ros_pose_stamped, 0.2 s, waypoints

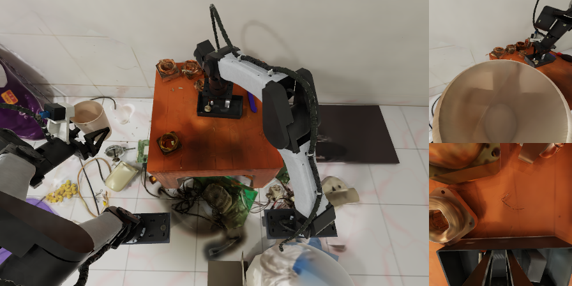R 453 -16 23, 23 -4 -97, -16 -99 0, 21. L 274 343 153, 80 -45 -40, -47 -88 3, 70. Camera 21 24 641, 37 -3 -93, -3 -100 2
right_pose: {position: {x: 0.4526, y: -0.0155, z: 0.0231}, orientation: {x: 0.990, y: -0.082, z: 0.117, w: 0.011}}
right_gripper: {position: 0.0209}
left_pose: {position: {x: 0.2737, y: 0.3432, z: 0.1531}, orientation: {x: 0.813, y: -0.196, z: 0.529, w: 0.147}}
left_gripper: {position: 0.0705}

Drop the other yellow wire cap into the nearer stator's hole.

right_pose: {position: {x: 0.4506, y: -0.0155, z: 0.0168}, orientation: {x: 0.990, y: -0.080, z: 0.113, w: 0.015}}
right_gripper: {position: 0.0220}
left_pose: {position: {x: 0.2737, y: 0.3432, z: 0.1533}, orientation: {x: 0.812, y: -0.196, z: 0.530, w: 0.146}}
left_gripper: {position: 0.0449}
